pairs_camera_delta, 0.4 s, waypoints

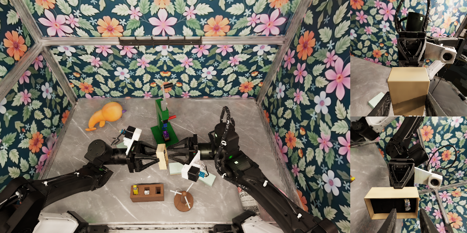R -12 119 649, -99 5 11, -10 -87 -48, 30. L -63 133 669, 99 -5 -12, -8 48 -88, 46. Camera 885, -1 -64 -77

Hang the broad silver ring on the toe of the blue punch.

R: position x=-1 y=+0 z=+2 rotation rx=+0.3 ry=+0.2 rz=+0.4 grip=-16 | L: position x=+0 y=+0 z=+0 rotation rx=+0.1 ry=+0.1 rz=+0.0 grip=-3
